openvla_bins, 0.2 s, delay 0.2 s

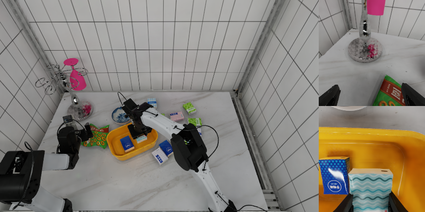R -102 144 944, -13 48 87, 88 -34 32, 48. L -408 107 934, -22 -45 86, 96 -24 12, 93. Camera 878, -1 -65 -76

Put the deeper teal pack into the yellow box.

128 130 130 128 128 127 185 128 128 128 128 128 128 255
